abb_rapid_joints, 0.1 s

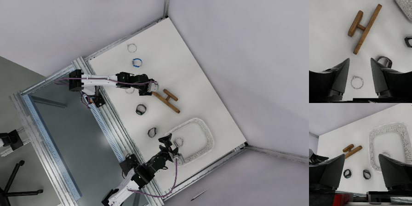R joints 13 56 72 -37 7 26, 302 -240 351, 93 9 -36, -6 -93 -37, 85. L joints -27 88 67 -25 11 8, 350 98 170, 54 -48 -69, -65 -76 3, 52. Camera 246 -106 1397, 7 10 -99, 86 -51 1
T_ROB_R: MoveAbsJ [13.2,56.5,71.7,-37.1,7.4,26.4], vmax, fine, tool0;
T_ROB_R: g_MoveTo 85.0;
T_ROB_L: MoveAbsJ [-27.1,87.9,67.2,-24.8,10.6,8.3], vmax, fine, tool0;
T_ROB_L: g_MoveTo 52.4;

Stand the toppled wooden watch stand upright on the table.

T_ROB_L: MoveAbsJ [-28.3,96.5,73.9,-23.0,16.3,15.9], vmax, fine, tool0;
T_ROB_L: g_MoveTo 52.3;
